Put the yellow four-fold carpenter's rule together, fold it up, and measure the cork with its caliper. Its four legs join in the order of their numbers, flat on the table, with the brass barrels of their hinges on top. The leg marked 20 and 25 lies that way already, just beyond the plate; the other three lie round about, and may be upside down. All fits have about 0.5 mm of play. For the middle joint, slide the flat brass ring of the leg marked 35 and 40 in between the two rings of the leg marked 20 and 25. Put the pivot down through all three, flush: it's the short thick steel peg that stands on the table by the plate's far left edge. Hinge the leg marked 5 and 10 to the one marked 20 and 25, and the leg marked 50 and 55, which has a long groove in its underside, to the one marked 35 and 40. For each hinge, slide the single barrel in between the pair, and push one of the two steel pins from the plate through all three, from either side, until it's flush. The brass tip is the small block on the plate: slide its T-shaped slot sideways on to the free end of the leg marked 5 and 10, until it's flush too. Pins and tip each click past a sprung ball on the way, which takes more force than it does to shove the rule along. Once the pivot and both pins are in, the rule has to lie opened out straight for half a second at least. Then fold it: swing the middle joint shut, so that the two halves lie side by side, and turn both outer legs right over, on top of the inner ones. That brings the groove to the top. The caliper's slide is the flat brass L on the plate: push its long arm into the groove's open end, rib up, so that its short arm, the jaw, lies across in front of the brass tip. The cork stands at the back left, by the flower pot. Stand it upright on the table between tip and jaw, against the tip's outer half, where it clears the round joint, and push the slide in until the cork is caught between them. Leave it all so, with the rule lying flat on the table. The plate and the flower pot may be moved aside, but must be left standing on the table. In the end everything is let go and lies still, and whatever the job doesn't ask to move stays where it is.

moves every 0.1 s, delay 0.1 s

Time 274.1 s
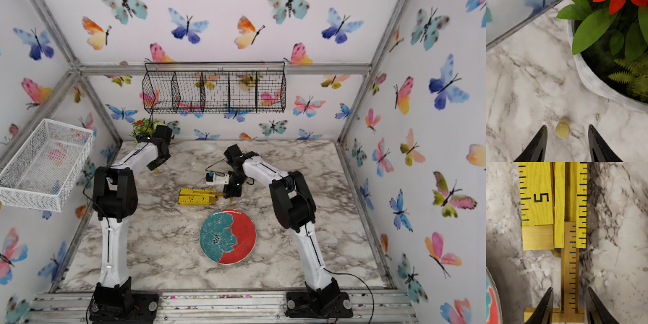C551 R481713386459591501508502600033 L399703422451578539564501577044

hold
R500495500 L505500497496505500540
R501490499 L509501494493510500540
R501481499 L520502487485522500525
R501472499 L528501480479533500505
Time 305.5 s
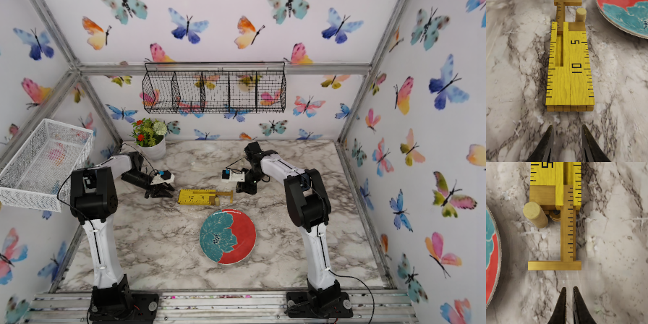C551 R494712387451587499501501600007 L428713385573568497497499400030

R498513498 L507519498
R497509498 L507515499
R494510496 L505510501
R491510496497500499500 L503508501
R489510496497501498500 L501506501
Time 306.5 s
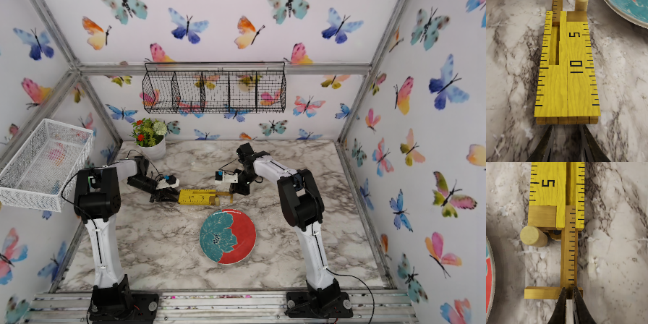C551 R486712387450586499499500600007 L431718384573568497498498400030

R496512498496503497500
R495512499496503497500
R496512498496503497500
R497512498497502497500
R497512498497502497500
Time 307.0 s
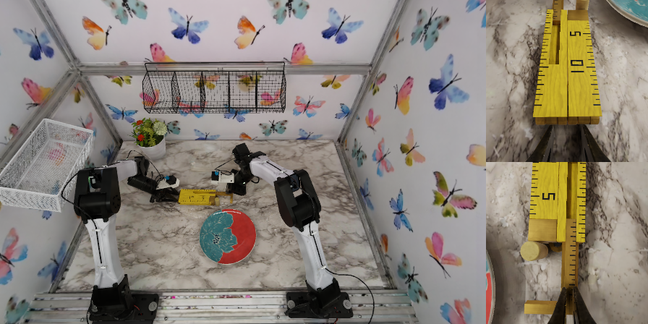C551 R483712387449586499499500600007 L431718385573568497498498400030

R499512499497502497500
R500512500497502497500
R502512499497502496500
R503512499497503496500
R503512499497503497500
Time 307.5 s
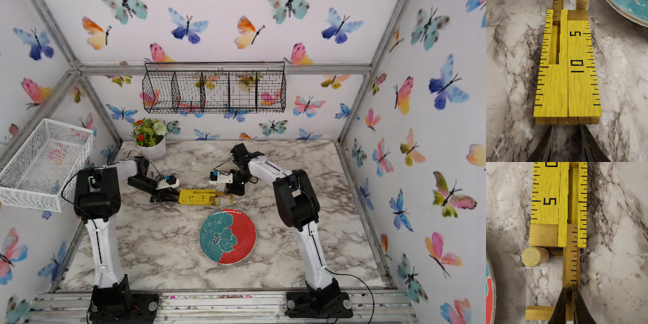C551 R482712387449586499499501600007 L431718385573568497498498400030

R503512499497502497500
R503512499498502497500
R504511499498501497500
R504511498498501497500
R504510498498501497500
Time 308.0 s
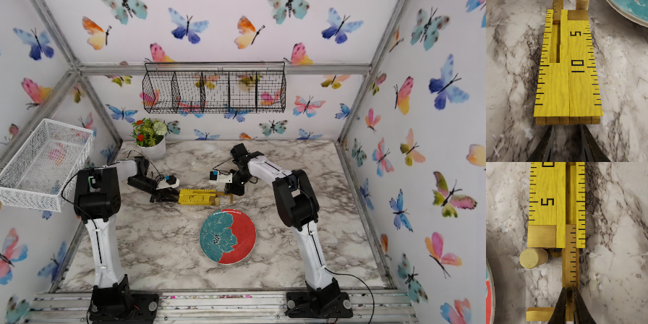C551 R482712387449586499500502600007 L431718385573568497498498400030

R504510498498501497500
R504510498498500497500
R503509497
R503507497
R502506496
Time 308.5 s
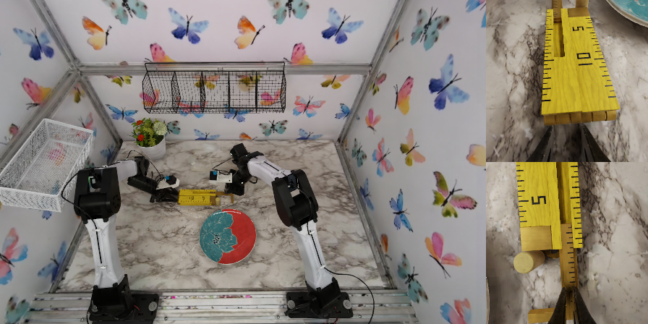C551 R482713388450587499501501600007 L431718385573568497498498400030

R502506496
R502506496
R502505496
R502505496
R502505496
R502505496
R502505496
R502505496
R502505496
R499505496
R497505496
R495505495
R492505495
R490504494
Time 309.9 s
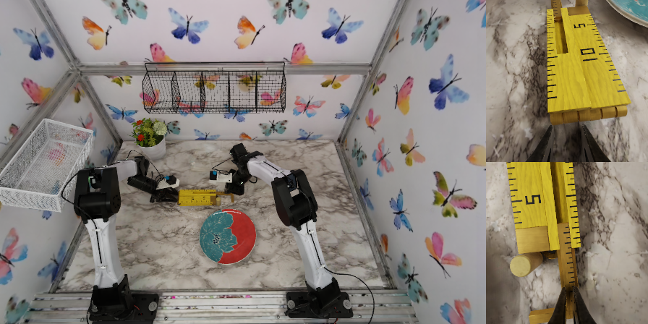C551 R482714389451587500502501600007 L431718385573568497498498400030

R488504493
R486502492
R484501491
R482501490498498502500
R482500489498498502500
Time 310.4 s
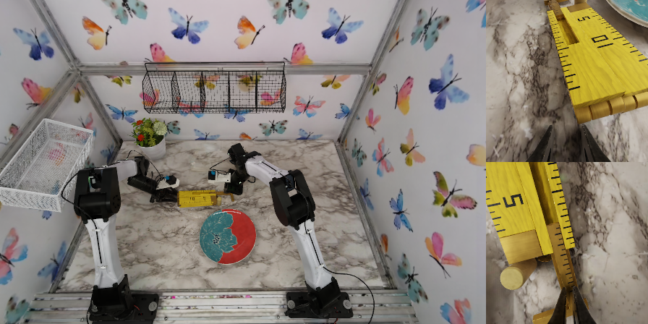C551 R480715390453588501503500600007 L431718384573568497498498400030

R482500489498498502500
R482500489497498502500
R481500489497497503500
R481500488497497503500
R482500487497497503500
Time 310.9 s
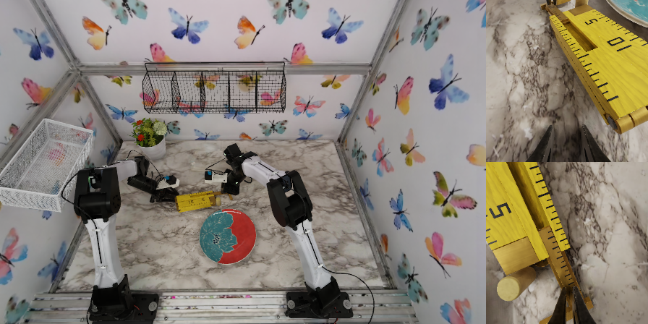C551 R477715390453588503504499600007 L431718384573568497498498400030

R482500487496497502500
R481500487496497502500
R481500486496497502500
R485501485496497502500
R489501484495498502500
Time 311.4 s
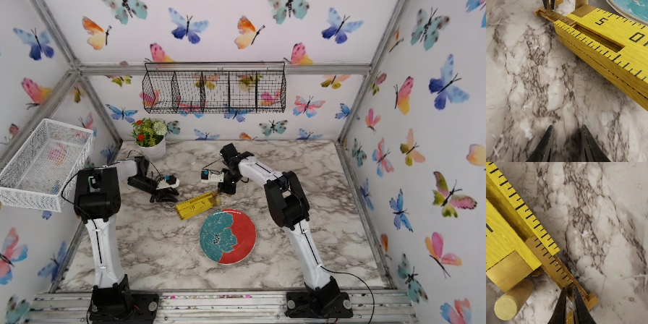C551 R474714391453588504503497600007 L431718384573568497498498400030

R492503484494498501500
R493504483494498501500
R494504483494497501500
R494504483494497501500
R494504483494497501500
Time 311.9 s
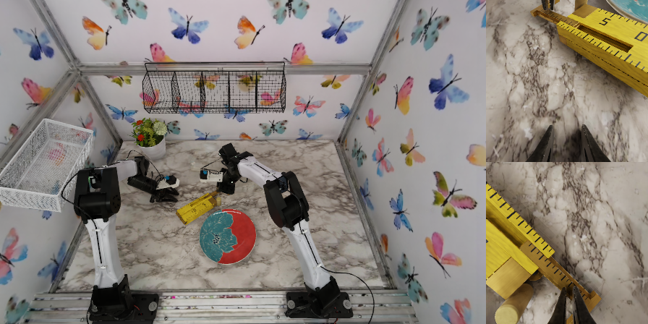C551 R473714391452588504504497600007 L431718384573568497498498400030

R494504483494497501500
R494504483494497501500
R494504483494497501500
R494504483494497501500
R494504483494497501500
R494504483494497501500
R492504482494497501500
R490504480494497501500
R488504478494497501500
R487504477494497501500
R486504475494497501500
R486504474494497500500
R488505472493497500500
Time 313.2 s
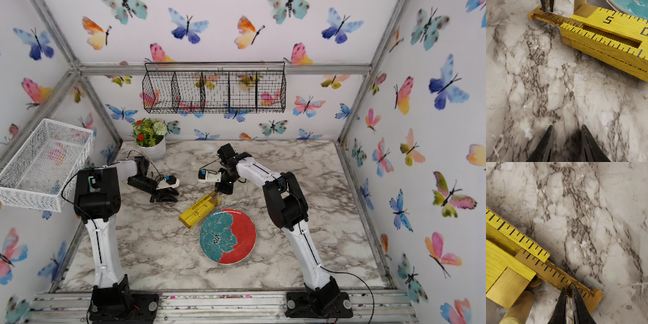C551 R470713391451587506504496600007 L431718384573568497498498400030

R490506471492497499500
R492507470492497499500
R492507469492497499500
R491507468492497499500
R489506466491496498500
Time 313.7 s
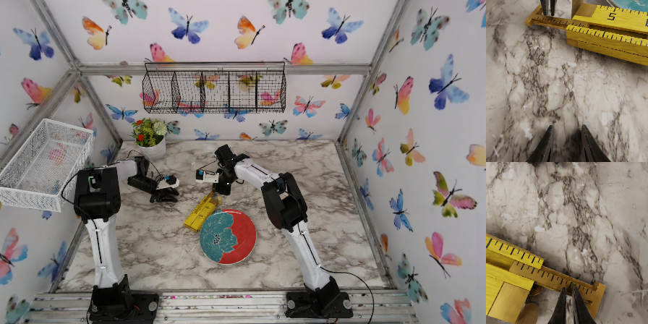C551 R468713390450586507505494600007 L431718384573568497498498400030

R489506465491496498500
R490507465491496498500
R493507467491496498500
R496507469491496498500
R498507470490496498500
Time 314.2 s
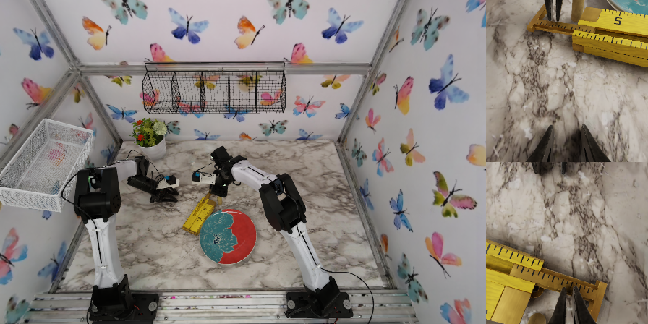C551 R465713388450586508504494600007 L431718384573568497498498400030

R498508470490497498500
R498507470490497498500
R498507470490496498500
R498508470491496498500
R498508470491496498500
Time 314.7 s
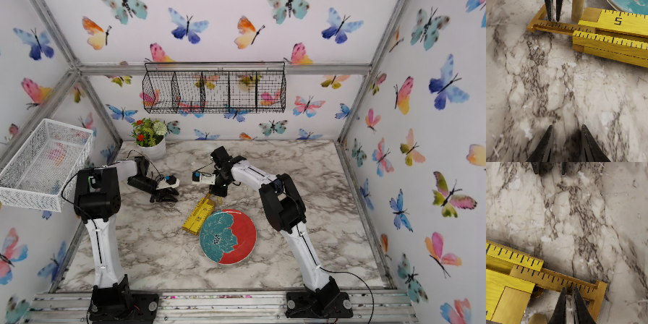C551 R465713388450586508505494600007 L431718384573568497498498400030

R499508470491496498500
R498507470490496498500
R498507471490496498500
R498507470490496498500
R498507470490496498500
R500500500500500500500
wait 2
R500500497
R499499497
R499498497
R499496498500499501500
R499493498
R499491498
R499488499501500501500
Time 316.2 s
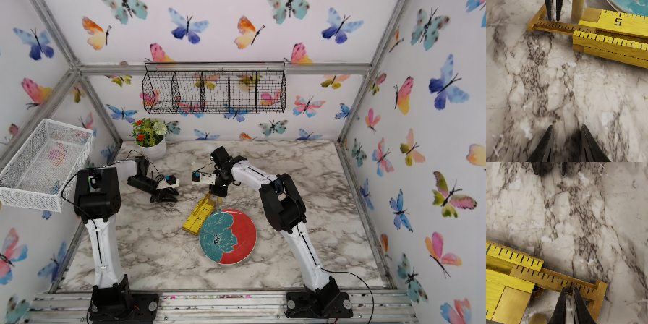C551 R465713388450586508505494600007 L431718384573568497498498400030

R498485500502500502500
R498481500503500502500
R498475500504500503500
R497468501505500504500
R497460501506500505500 L501497500
R497454502507500506500 L501494500
R503453502507500506500 L501486500
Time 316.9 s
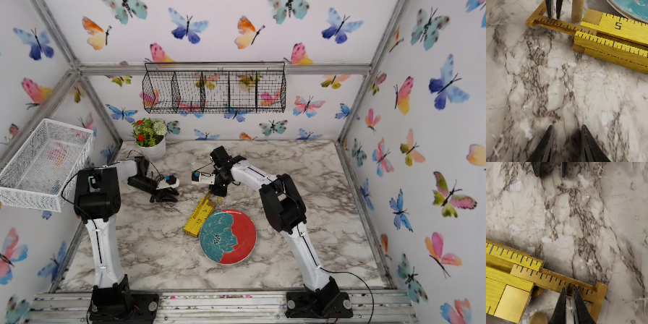C551 R465712388451587509505492600007 L431718384573568497498498400030

R508450502506499507500 L501479500
R522452502505499507500 L507472500
R533452503505499507500 L514468499
R547455503503499507500 L526471495497496505500
R552457504503499508500 L535475491492491509500
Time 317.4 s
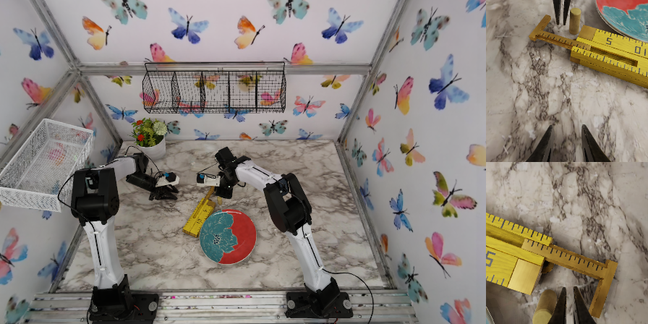C551 R476712386455589506507497600007 L434710384573568497498498400030

R552460502503497508500 L538487488484481518540
R550463498502496508500 L534498491479472526540
R548464497502495508500 L527506496478461532527
R548466496502495507500 L522509499480453535507
R547466496502495507500 L518510500484446535500
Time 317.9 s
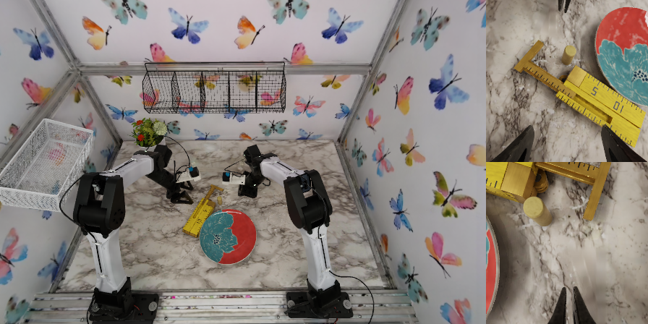C551 R501713385457590500510505599007 L453705377554584494526477406075

R545467496503495507500 L517508502490442535500
R533466497504494507500 L515506505496441533500
R523466497505494507500 L513504507502442530500
R507465499506495508500 L507500513507450524500
R498464500507496508500 L501499516509459519500
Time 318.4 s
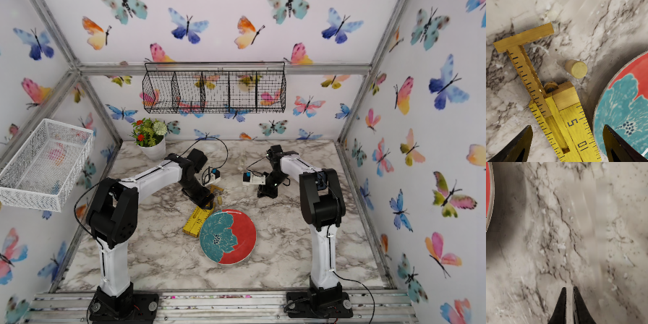C551 R517714384458591495509510599007 L465706371519598504578487439076

R494464502508496509500 L494502516507471513500
R494464503508497509500 L490504517506481510500
R493464503508497509500 L490507515505489507500
R493464503508498508500 L493507513504493506500
R493467504507498507500 L495507513504496505500
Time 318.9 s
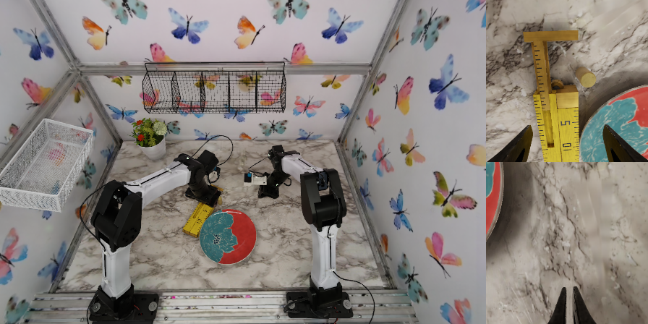C551 R516711383455589495506509599007 L465705372510599510590495457076

R496474504506499505500 L495507512504497505500
R498486502503500503500 L497506511503498504500
R500494502 L498504508503499503500
R501499502 L500501506
R502500502 L500499504
